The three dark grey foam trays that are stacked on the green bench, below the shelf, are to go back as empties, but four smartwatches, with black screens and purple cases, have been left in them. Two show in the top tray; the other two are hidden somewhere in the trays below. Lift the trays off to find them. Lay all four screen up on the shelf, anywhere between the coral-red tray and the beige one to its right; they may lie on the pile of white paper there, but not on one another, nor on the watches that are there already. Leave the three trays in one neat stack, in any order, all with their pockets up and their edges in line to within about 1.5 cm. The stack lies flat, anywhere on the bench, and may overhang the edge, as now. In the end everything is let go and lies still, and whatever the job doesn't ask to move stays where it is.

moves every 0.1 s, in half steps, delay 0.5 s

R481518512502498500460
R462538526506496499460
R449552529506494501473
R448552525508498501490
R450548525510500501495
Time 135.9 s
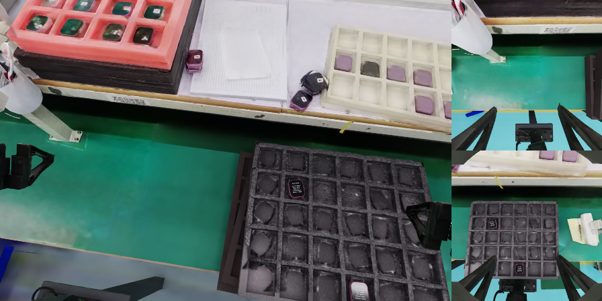C566 R585600269507586550599499488092 L414602292507588548599499486092

R450548523508500501500
R452550523508502501500
R454550525508502499500
R454550525508502499500
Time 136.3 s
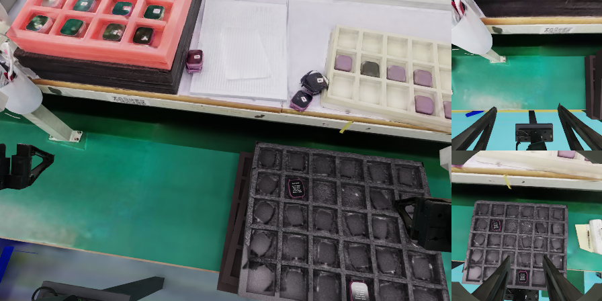C566 R579607274504585552600500494046 L414602292507588548599499486092

R454550527508502499500
R454550527508502501500
R454552527508502501500
R455558529506502499500
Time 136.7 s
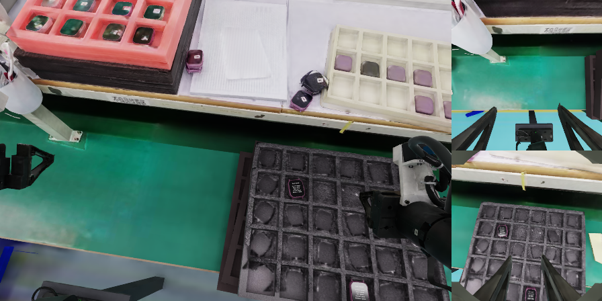C566 R568617281500582557600500499043 L414602292507588548599499486092

R455564529504500500500
R457566528504500500500
R462562524504500500500
R473548517
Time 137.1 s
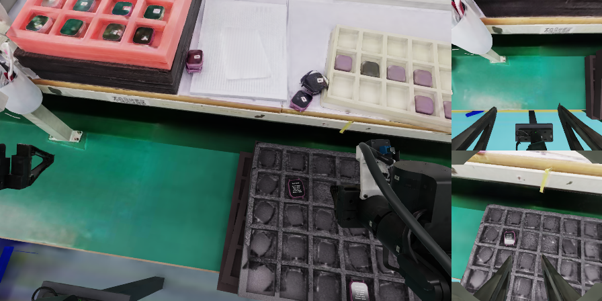C566 R559625286498578562600500503043 L414602292507588548599499486092

R483544510
R489540509
R491540507
R492538505500504498500
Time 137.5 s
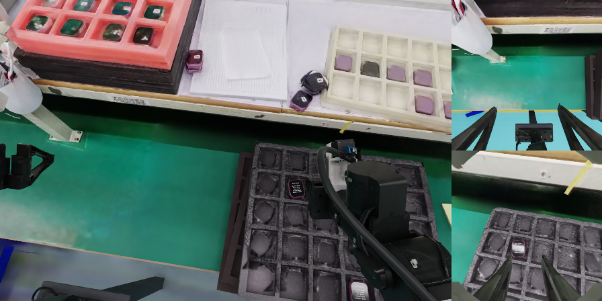C566 R551633292495575566600501506043 L414602292507588548599499486092

R494532505
R496526500
R500524500
R500524500
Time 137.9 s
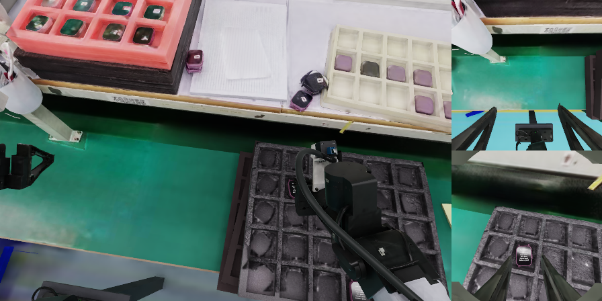C566 R547639294495575566600501507043 L414602292507588548599499486092

R502526500
R502528498
R502522498
R502514498
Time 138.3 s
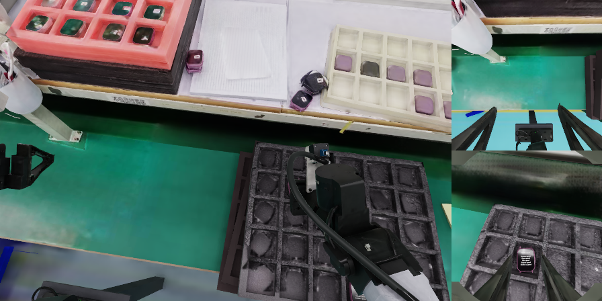C566 R546643295495574567600500507043 L414602292507588548599499486092

R502510498
R502508500
R502508500
R502508500
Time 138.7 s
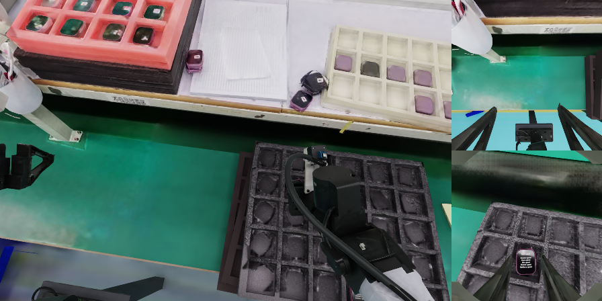C566 R546645295495575567600500507043 L414602292507588548599499486092

R500508498
R500506498
hold
hold
hold
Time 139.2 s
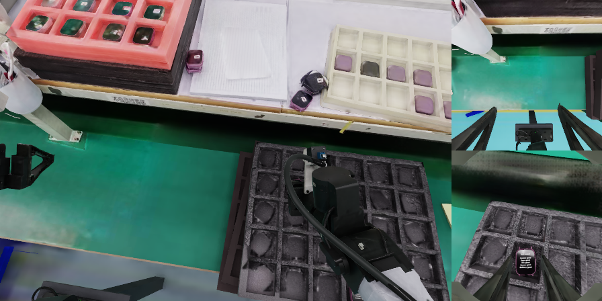C566 R546646295496575567600500506043 L414602292507588548599499486092

hold
R496506498
R494510499
R496510496
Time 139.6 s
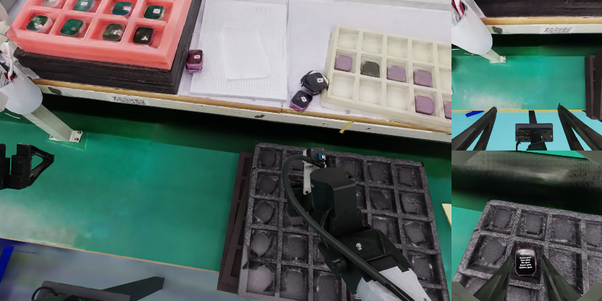C566 R546647295497575566600500505043 L414602292507588548599499486092

R498510498
R500508500
R500506500
R500504498
hold
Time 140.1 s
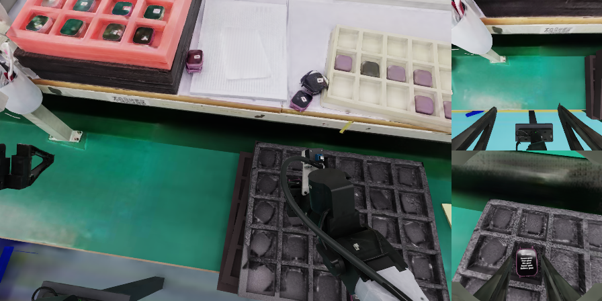C566 R545648294497575566600500505043 L414602292507588548599499486092

hold
hold
R500504500
R502510500
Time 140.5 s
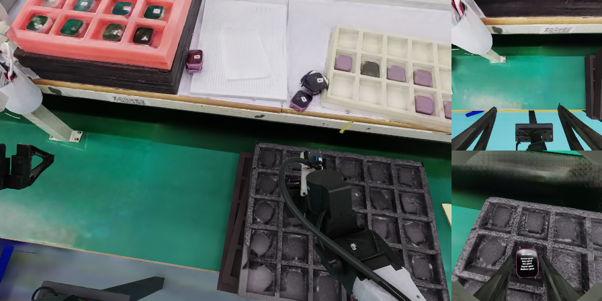C566 R545649294497575566600500505043 L414602292507588548599499486092

R502516498
R502520498
R502518500
R500510500
R500504500
hold
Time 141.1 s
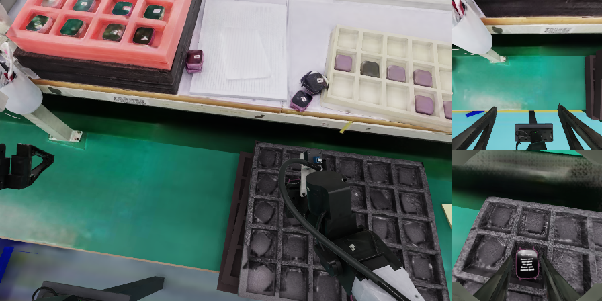C566 R545650294497574567600500505043 L414602292507588548599499486092

hold
R500502500500498500460
R500502500500498500460
R500502498500498500462
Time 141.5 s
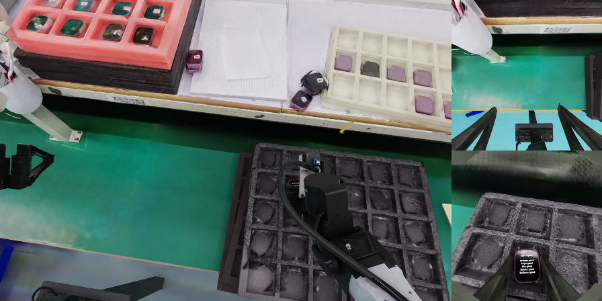C566 R545652294497575567600500505043 L414602292507588548599499486092

R500502498500498500462
R500502498500498500462
R498460504512498503490
R497420508523498508490
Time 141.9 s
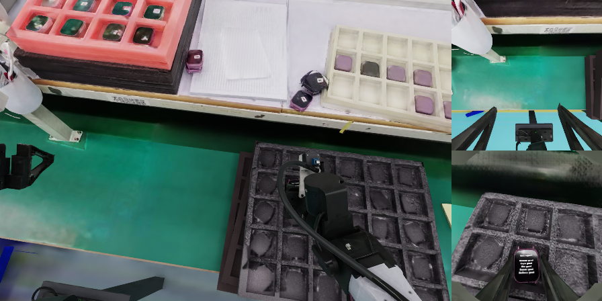C566 R545653294497575567600500505039 L414602292507588548599499486092

R490378521523494508490
R481350530519490506490
R462334546515484505490
R451328551516480502490
R445340550512476503490
R440358544508474501490
R437366554510474501490
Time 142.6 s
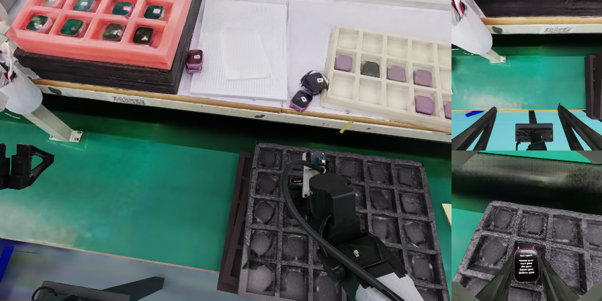C566 R545645295496572569600500505039 L414602292507588548599499486092

R432368565514474503490
R436394567517476504490
R444420564517480504490
R450446561515484505490
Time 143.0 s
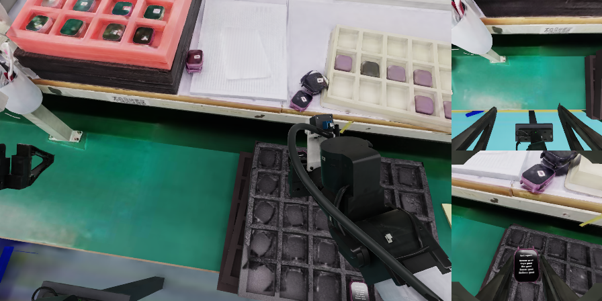C566 R540622302491570571599500512039 L414602292507588548599499486092

R452456563517486504490
R452464567518488504490
R455462571521488506490
R455464571521488506490
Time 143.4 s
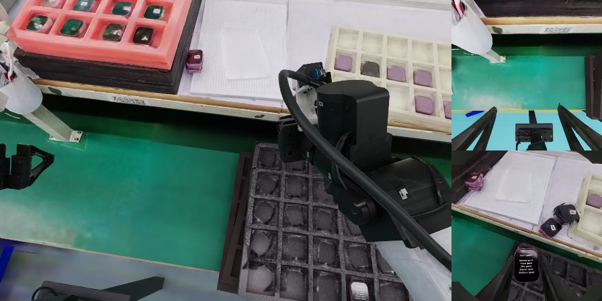C566 R531605314483565574598500522039 L414602292507588548599499486092

R457464571521490508490
R455466571521490508490
R454466569521490508490
R454466569521490506490
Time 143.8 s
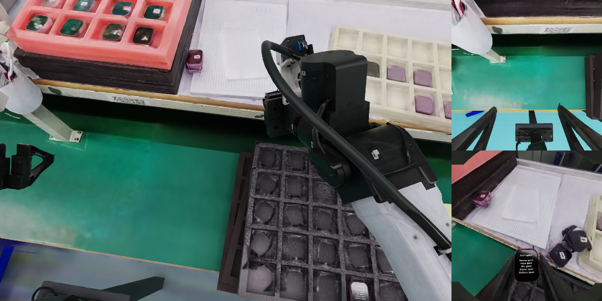C566 R524602327479559578596500526039 L414602292507588548599499486092

R454464569521490506490
R456472567519490506490
R460478560517490504490
R466482542512490503490
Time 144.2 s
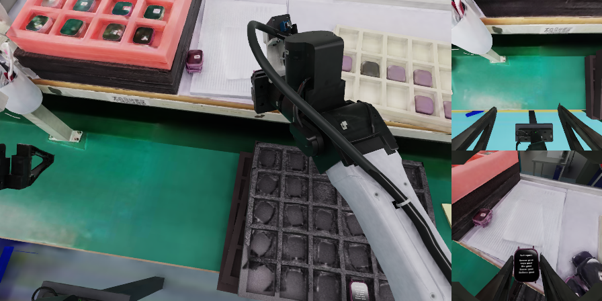C566 R518602340476552582596501528039 L414602292507588548599499486092

R472490527506492501490
R477494516502492500490
R481496510500494500490
R483500508500494500490
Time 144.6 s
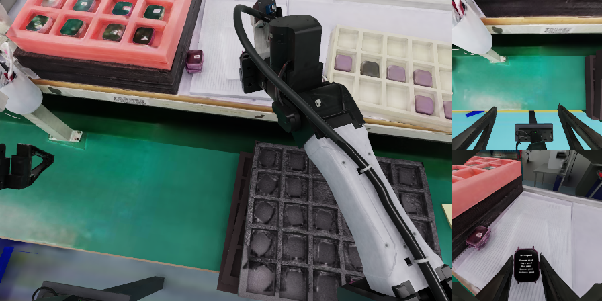C566 R513602351473546585595501530039 L414602292507588548599499486092

R484498506500494500490
R484494504500494500490
R484492504502494500490
R484492504504494502490
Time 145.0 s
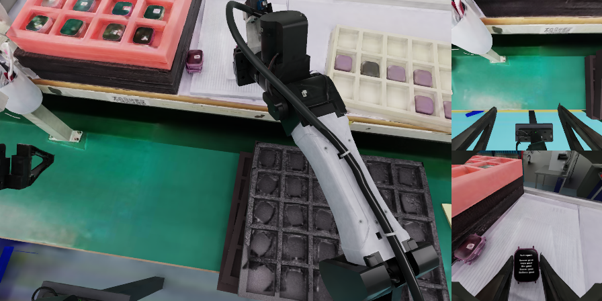C566 R511605357472545585595500531039 L414602292507588548599499486092

R484496504502494502490
R486498503502494500490
R486498503502494500490
R486496499502494500490
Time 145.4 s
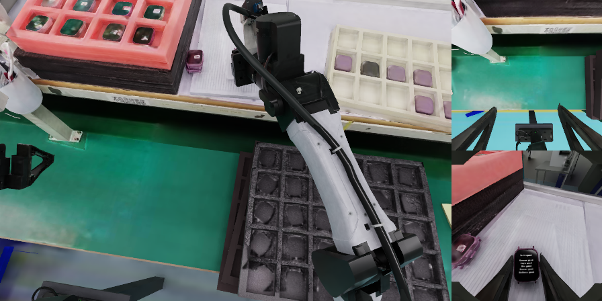C566 R510608358473548584595500531039 L414602292507588548599499486092

R486496499502494500490
R488498499502494500490
R488498499502494500490
R488498499
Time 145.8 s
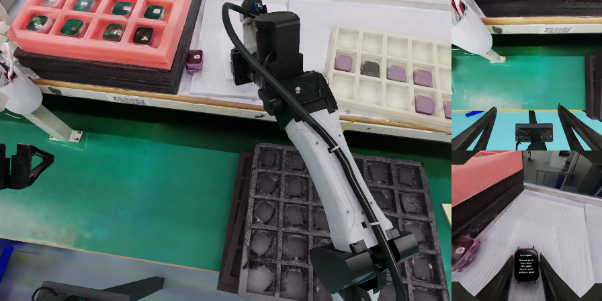C566 R510608359473547584595500531039 L414602292507588548599499486092

R488498499
R490498499
R492498499
R494498499
R496498498
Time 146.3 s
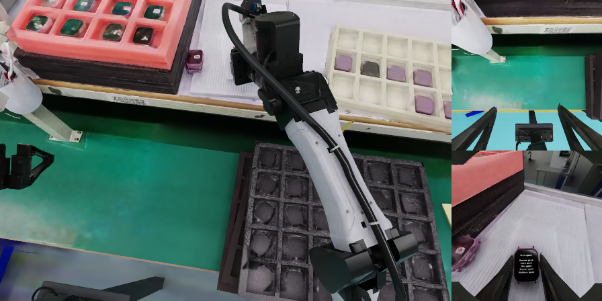C566 R509608359472547584595500532039 L414602292507588547599499486092

hold
hold
R504498502
R506498501
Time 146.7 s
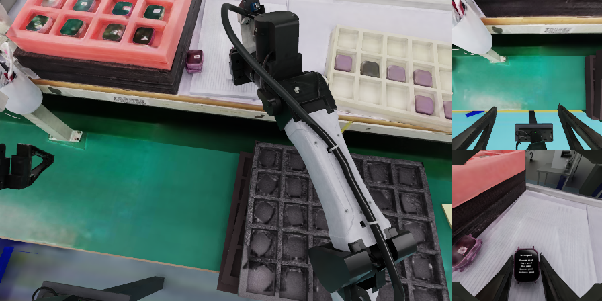C566 R508608359471546584594500533039 L414602292507588547599499486092

R506498501
R506498501
R506498501
R506498501
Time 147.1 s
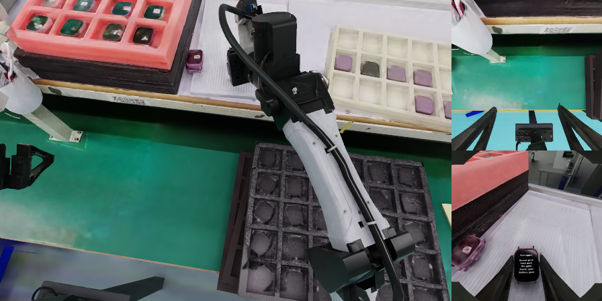C566 R507608359470546583594500534039 L414602292507588547599499486092

R506498501
R506498501
R506498501
R504498502
R504498500
hold
R502498500500500500514
R502498500500500500512
R500498498500500500510
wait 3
R500476502508500503500
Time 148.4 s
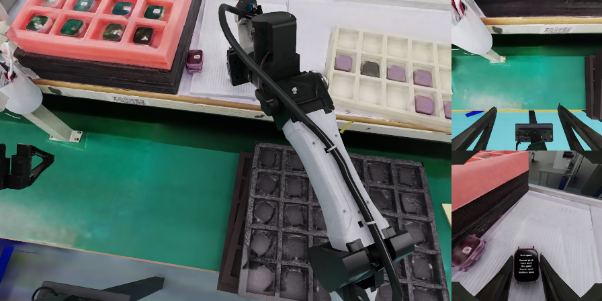C566 R507608359469546583594500534050 L414602292507588547599499486092

R501452506519500506500
R512442477513500505500
R524438437502500502500
R534424412498502500500
R539418406500502502500
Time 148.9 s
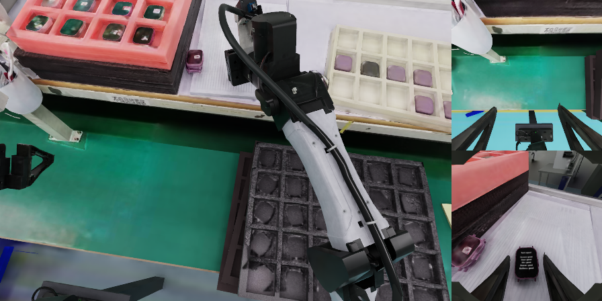C566 R507608359469546584594500534050 L414602292507588547599499486092

R541438406496504500500
R541468410490506497500
R542490414486506497500
R544492415486508497500
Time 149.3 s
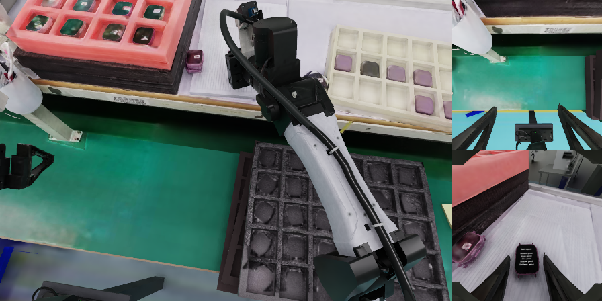C566 R508608356469546584594500534050 L414602292507588547599499486092

R546486413486508497500
R548480413488508497500
R550478413490510497500
R552484415490510497500
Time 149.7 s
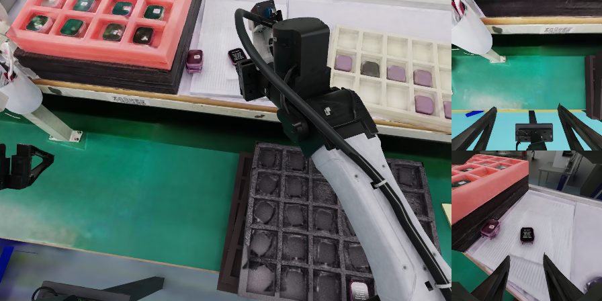C566 R514600340470551581594500534050 L414602292507588547599499486092

R556490416490512497500
R558496418490512497500
R561502422490514497493
R561504422490514497493
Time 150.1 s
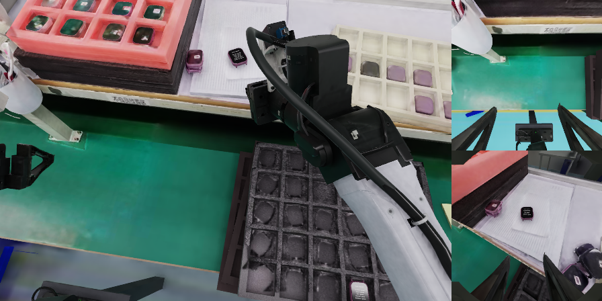C566 R518601328473559576594500534050 L414602292507588547599499486092

R561510424492514499500
R563514426492516499500
R565520427492516499500
R565524429492518499500
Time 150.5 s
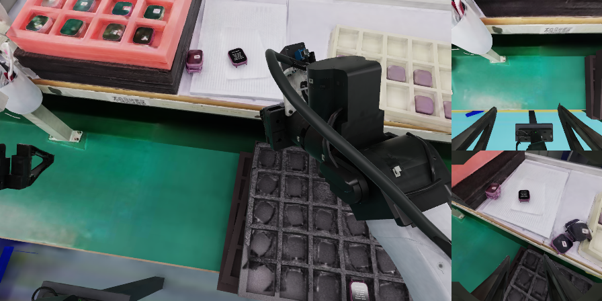C566 R526601313477566572595500531046 L414602292507588547599499486092

R566528431492518499500
R566530431492518499500
R566530431492518499500
R564532431492516499500
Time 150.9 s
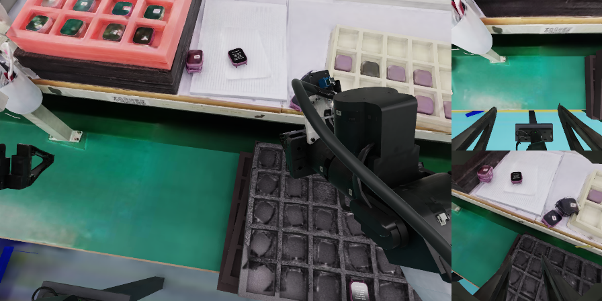C566 R534603302481570569597501526044 L414602292507588547599499486092

R562532432492516499500
R560534432492516499500
R557536430492514499500
R557536430492514499500
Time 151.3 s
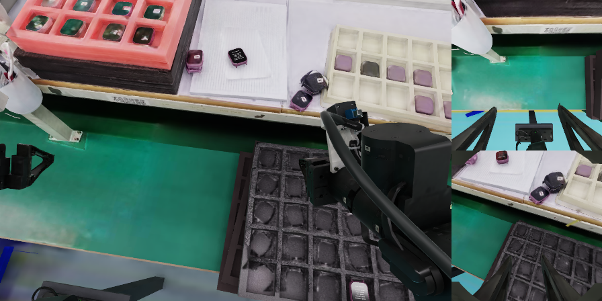C566 R543608292486573567598501520044 L414602292507588547599499486092

R555538430492512499500
R551538431492510499500
R547540429492508499500
R541542430492506501500
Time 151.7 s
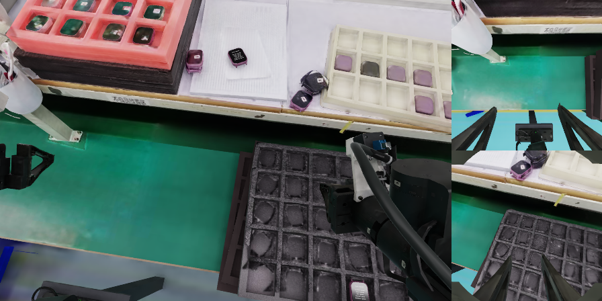C566 R552612282492576564599501511044 L414602292507588547599499486092

R535546428492506501500
R529548427492504501500
R523550425494504501500
R519552426496504500500
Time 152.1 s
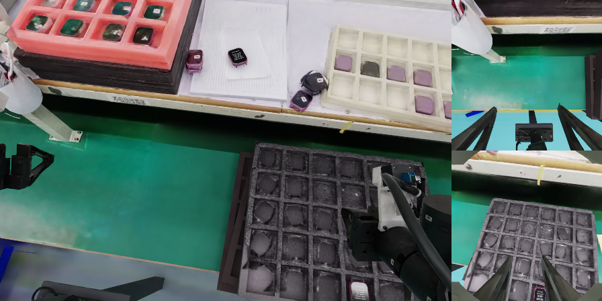C566 R564618270500579561600500501043 L414602292507588547599499486092

R511554425496504500500
R505556425496504502500
R503556427498504502500
R502552434500504502500
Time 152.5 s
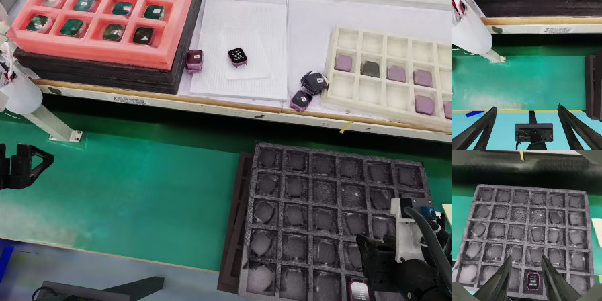C566 R570623260503581559600500495043 L414602292507588547599499486092

R497544452
R493542467
R491544475498496502500
R492544477
